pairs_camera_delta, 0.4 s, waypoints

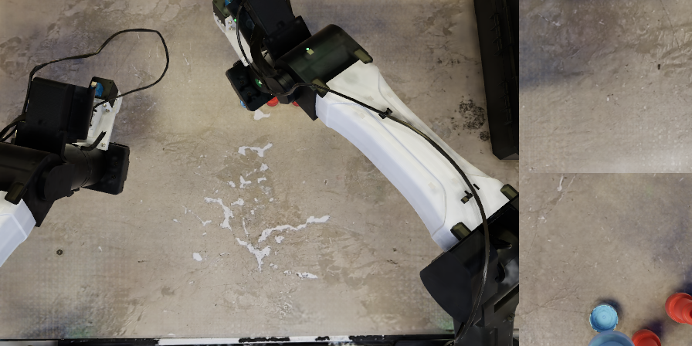R -11 -151 678, -28 -16 95, 80 -58 14, 16. L -226 -19 671, 5 -8 99, 98 21 -3, 37. Camera 752, 1 -21 -98

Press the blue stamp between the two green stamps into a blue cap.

R: position x=-5 y=+9 z=+30 rotation rx=-2.8 ry=+2.1 rz=-1.2 grip=-15 | L: position x=+0 y=+0 z=+0 rotation rx=+0.0 ry=+0.2 rz=+0.1 grip=+1
